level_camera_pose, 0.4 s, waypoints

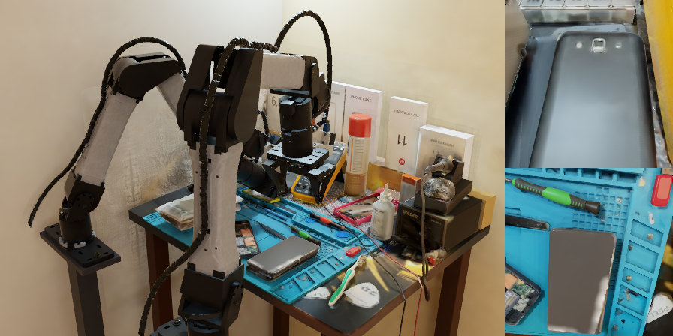R 91 441 963, 9 99 11, 78 0 -62, 85. L 54 568 1278, 54 56 63, 73 5 -68, 69. Camera 592, 0 38 93, 100 0 0
R523610491509599511578500438085 L514642569554556563573505432069

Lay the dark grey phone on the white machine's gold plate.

R523610491509599511578500438084 L502621562550552569579505439058
